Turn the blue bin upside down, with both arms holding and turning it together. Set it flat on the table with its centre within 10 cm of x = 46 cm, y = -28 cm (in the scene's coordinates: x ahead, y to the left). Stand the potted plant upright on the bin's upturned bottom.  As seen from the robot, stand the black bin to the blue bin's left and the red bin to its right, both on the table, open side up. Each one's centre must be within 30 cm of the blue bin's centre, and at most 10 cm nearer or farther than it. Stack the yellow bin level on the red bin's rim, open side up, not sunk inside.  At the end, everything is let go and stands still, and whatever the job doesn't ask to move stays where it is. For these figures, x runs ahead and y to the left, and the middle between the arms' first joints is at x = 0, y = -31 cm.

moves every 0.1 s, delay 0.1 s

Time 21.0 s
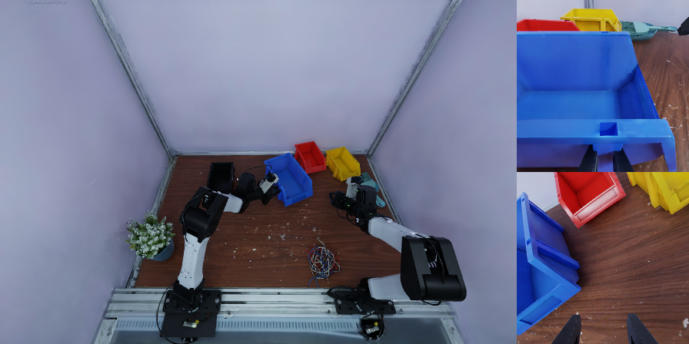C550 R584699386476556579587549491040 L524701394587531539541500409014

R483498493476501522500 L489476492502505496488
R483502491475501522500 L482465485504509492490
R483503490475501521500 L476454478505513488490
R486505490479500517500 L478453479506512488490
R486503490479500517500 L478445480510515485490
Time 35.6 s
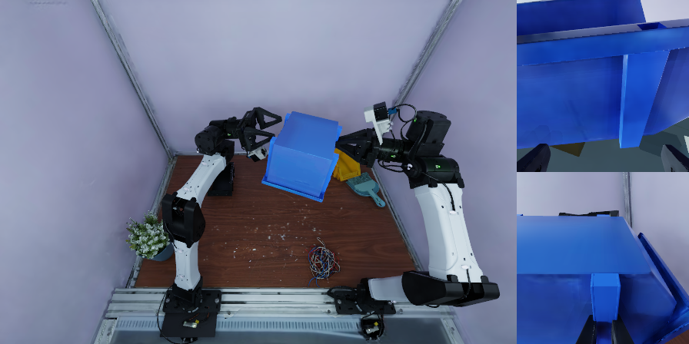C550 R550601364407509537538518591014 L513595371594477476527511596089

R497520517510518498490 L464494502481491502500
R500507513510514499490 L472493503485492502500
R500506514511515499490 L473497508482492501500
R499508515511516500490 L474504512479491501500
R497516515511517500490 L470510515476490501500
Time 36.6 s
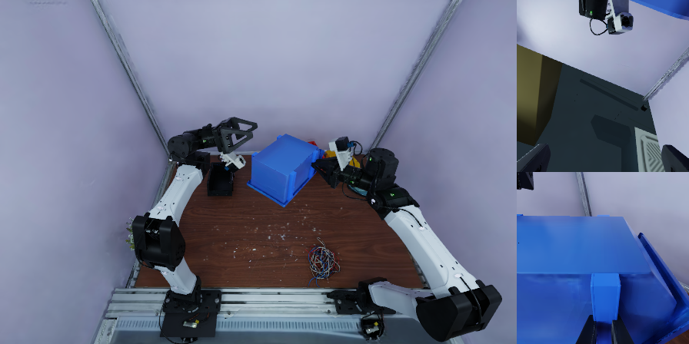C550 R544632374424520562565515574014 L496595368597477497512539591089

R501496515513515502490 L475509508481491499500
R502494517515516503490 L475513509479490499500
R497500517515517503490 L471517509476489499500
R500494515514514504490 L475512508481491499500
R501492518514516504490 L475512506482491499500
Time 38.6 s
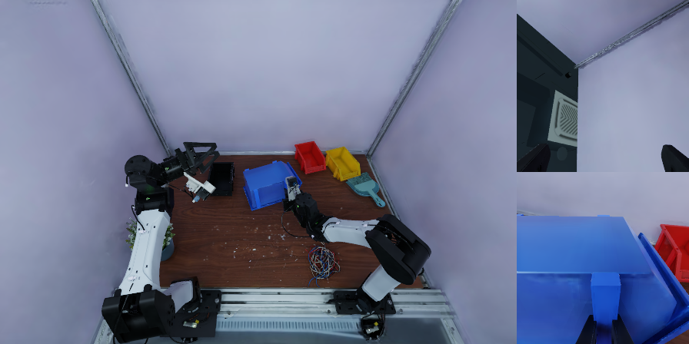C550 R530691387477529593597494525014 L469607359587485546488586550089

R496487520514516511490 L477519499481490494500
R494482523516517513490 L474522500480489493500
R491492524514518511490 L470526500478487492500
R493499520512517510490 L469527498478486491500
R498501516510515508490 L470527498479487490500
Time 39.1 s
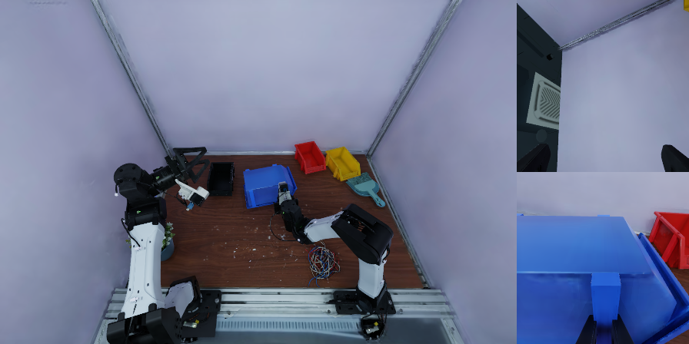C550 R526699391489524596599493513014 L463610357581488558487592537089

R503503513508514506490 L473526498480488490500
R506501511507511505490 L478523500482491491500
R507500509505509503490 L480521500484492491500
R508500507504507502490 L481521500485492491500
R508500507504506501490 L482520500486492491500
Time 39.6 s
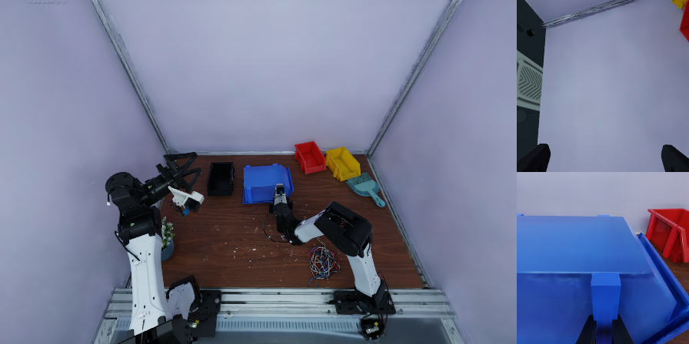C550 R524703393497519598600499504014 L456614354573492568488597524089

R507501507503505500490 L484518499487493492500
R507501506503505500490 L485517500488494492500
R507502506502505499490 L484518500488494493500
R507503506502505499490 L484518500488494493500
R507503506502504499490 L486516500489495493500
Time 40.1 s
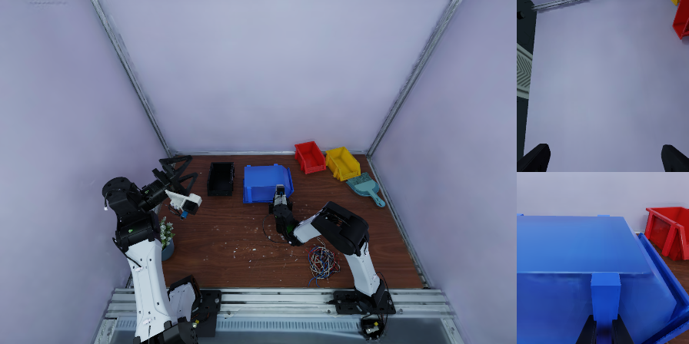C550 R524704394498517598600500502014 L453617353568495573491598515089

R507503505502504498490 L489514500491496494500
R507502505501504498490 L491512500493497495500
R507502505501504498490 L492511501494498495500
R507502505501503498490 L492511501494498495500
R507501504501503498490 L492510501494498496500
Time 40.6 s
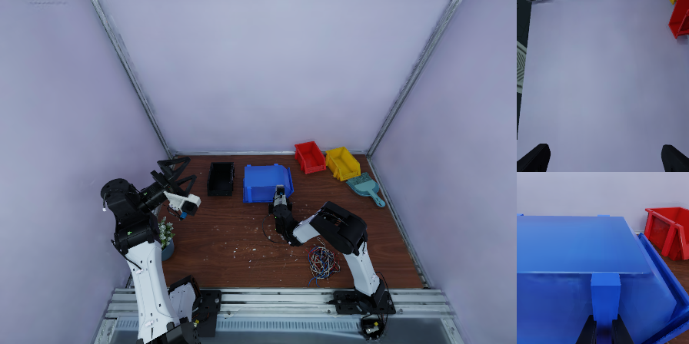C550 R524704394499516599600501501014 L452618353566496575493599512089

R506501504501503498490 L492509501495498496500
R504501502500502498490 L494507500496499496500
R503500502 L498506500497500497500
R503500501
R503500501 L501498498
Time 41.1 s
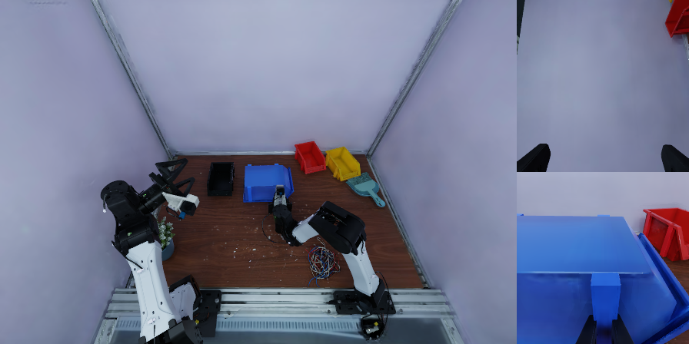C550 R525705394500515599600500500014 L450621353563497577497600506089

R502501501 L501498498
R502501501 L501498499
R502501500
R502501500
R502501500
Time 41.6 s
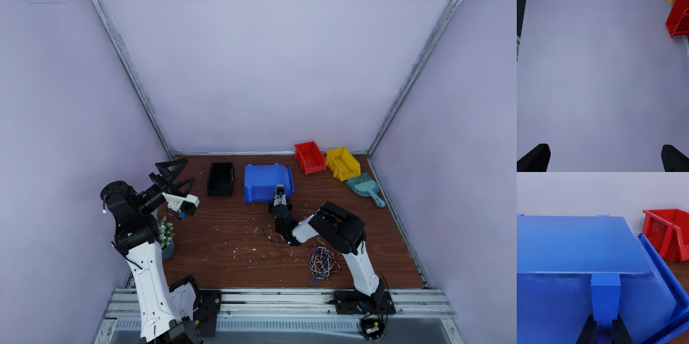C550 R525704394500515599600500500014 L450621353564497577497600507089

R502501500
R502501500
R502501500
hold
R502501500
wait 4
R500501499500500500527 L491508496495495497500
R500501499500500500527 L481516491490490493500
R502490488499500500522 L476523488486487491500
R500477477500498503500 L479527487484487488500
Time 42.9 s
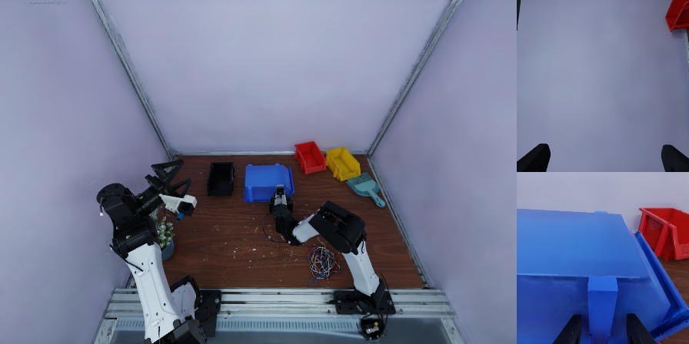C550 R527706394503517598600495498040 L446622352558498581498600504089

R499468472501498505500 L484528489485490488500
R500454481502497507500 L484531489484490486500
R502452489500495507500 L482532489484489485500
R504461495498496506500 L486528490486491486500
R506468507496494505500 L488527489487492486500
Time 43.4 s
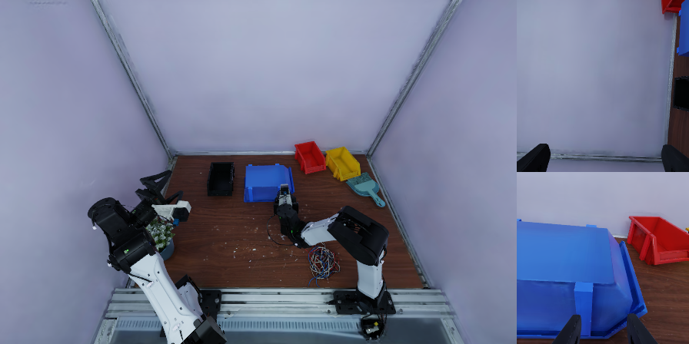C550 R531694388503519598600492498040 L438628347543504590510599491089

R509477518493493504500 L488527489488492485500
R508480524493493504500 L488526488489492486500
R505479530493492506500 L490525488489492486500
R501479532493490506500 L491524488490492485500
R502483535492490506500 L491524488490491485500
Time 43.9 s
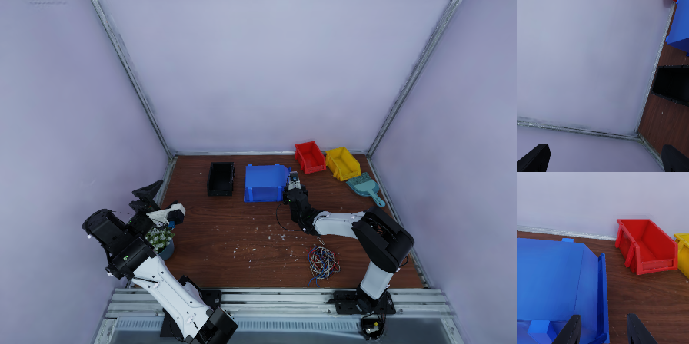C550 R541688396504528596599490499040 L432635343531510595526595481089

R504487535491489506500 L491524487491491485500
R504490535491489506500 L491523487492491485500
R504496536490488505500 L491523487492491485500
R495500525492489505500 L497518491494495489500
R495507524491489504500 L498517491495494489500
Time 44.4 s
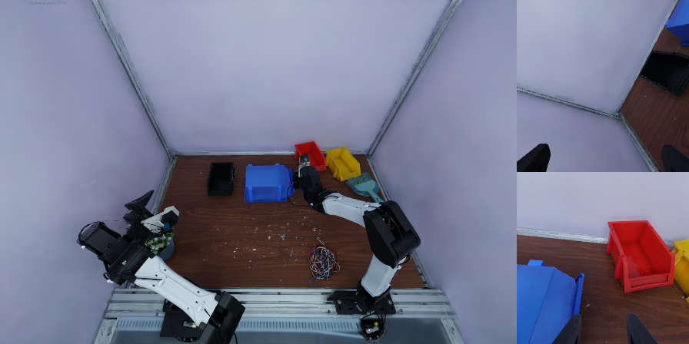C550 R551684411500540592600492503040 L426642339517516597543588478089

R497510526490489504500 L496517490494493488500
R501507534490489505500 L491519488494490487500
R506510538490489505500 L490520487493489486500
R506514536489489505500 L490521487493488486500
R501517531489488505500 L491521487493489487500
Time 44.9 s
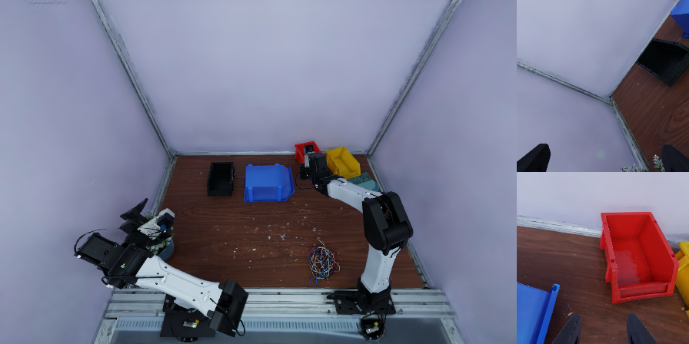C550 R559688423496553585599492509040 L422646335506521598555581479089

R493514521492489505500 L494518491494492489500
R491512517494490505500 L496517492494493490500
R490509516496490506500 L497515493495494491500
R491506519497491506500 L496514492495494492500
R493505519498493506500 L496513493496494492500
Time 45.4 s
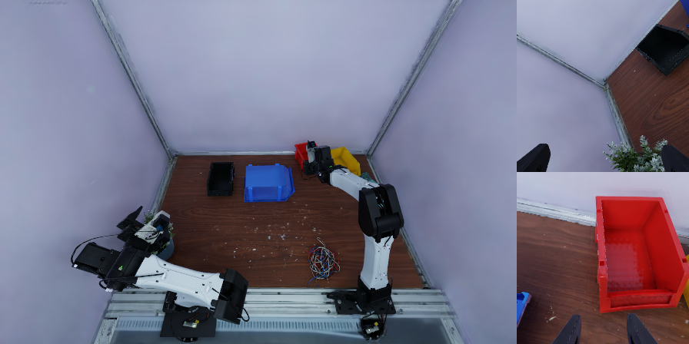C550 R563696430490563577598494517040 L418650332497526596564575481089

R491503516498494506500 L498512494496496493500
R489501514499494506500 L499510495497496494500
R488501513500494506500 L500510496497497494500
R489501513500495506500 L499509496498497495500
R490501513500495505500 L500509496498497494500
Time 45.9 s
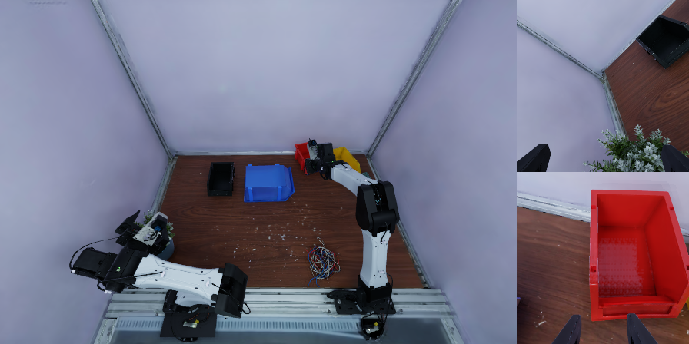C550 R565699434488567573598496520040 L416652331493530595568571483089

R490500513501495505500 L499509496498497494500
R489499511501496506500 L501508497498498494500
R488497509502496506500 L501507498498499495500
R487496509503497506500 L502506499499499496500
R486495509503497506500 L502505499499500496500
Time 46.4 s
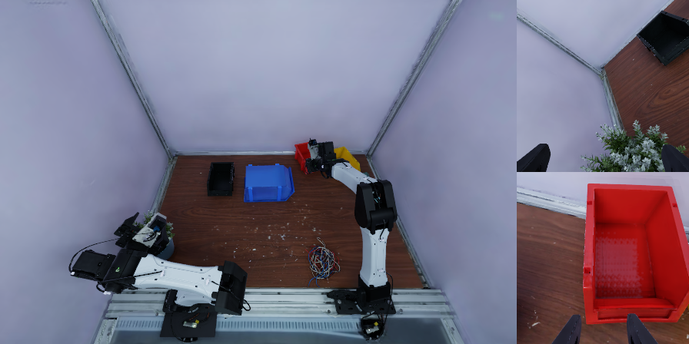C550 R567700435487569571597496522040 L416653330491531595570570484089

R486495509503497506500 L502505499499500496500
R486495509503497506500 L502505499500500496500
R488495507503497505500 L502504499
R491495505503498504500 L502503499
R494494505503499503500 L502502500
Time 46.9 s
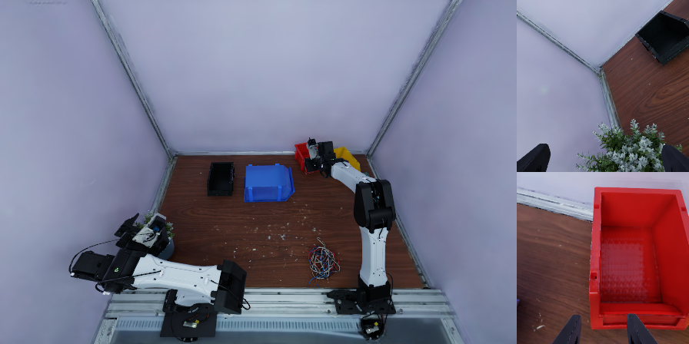C550 R565701436483568571597499524040 L416654329491532594571568483089

R496495504503500502500
R498497503
hold
hold
R501502499
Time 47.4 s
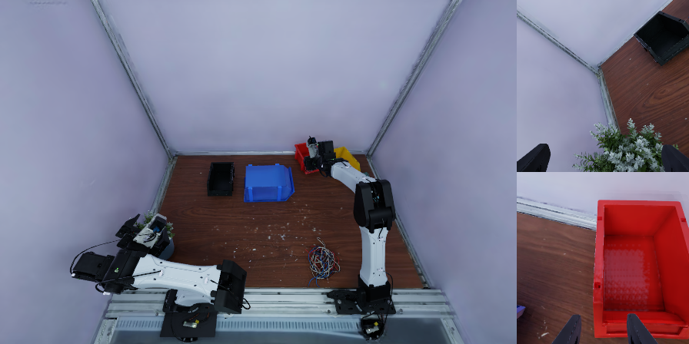C550 R564699438481565573597500525040 L416655329492532594572567483089

R501502499
R501503499
R501503499
R501502499
R501502499
R501502499
R501502499
R501502499
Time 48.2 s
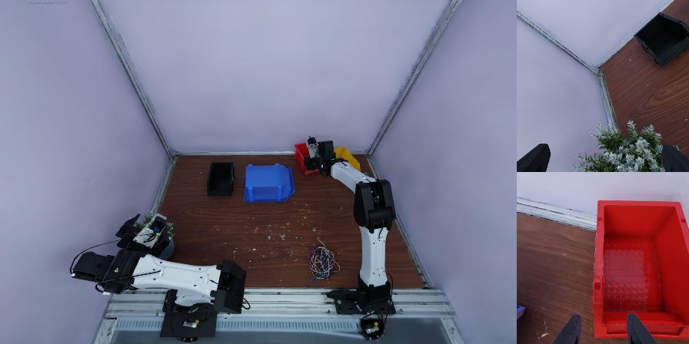C550 R564699438481565573597500525040 L416655329492532595572567483089

R501502499
R501502499
R501502499
R496509507
R491515514499501500500
R492513514
R492509514
R492501514
R491497516
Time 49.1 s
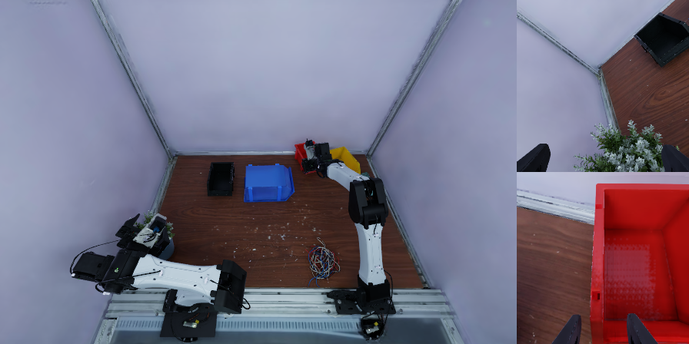C550 R562706441482567572597501524040 L416654329492532595572567483089

R493498512
R494501508
R495502507
R495501507
R495501507
